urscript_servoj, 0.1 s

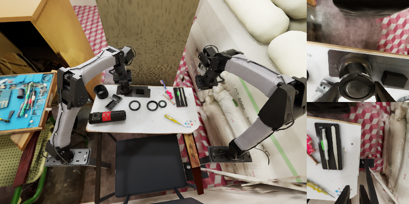R joints 22 101 85 -67 3 18, 329 -283 135, 13 2 -99, 6 -100 -1, 16. L joints -32 139 129 -75 -2 -39, 420 156 66, 8 -1 -100, 12 -99 2, 55. Camera -88 -1 727, 49 -2 -87, -2 -100 2
servoj([0.3839, 1.7568, 1.4900, -1.1660, 0.0482, 0.3198]) # right
rq_move(210) # right
servoj([-0.5551, 2.4252, 2.2470, -1.3060, -0.0270, -0.6818]) # left
rq_move(104) # left

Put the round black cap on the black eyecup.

servoj([-0.5513, 2.4261, 2.1768, -1.2472, -0.0285, -0.6800]) # left
rq_move(132) # left
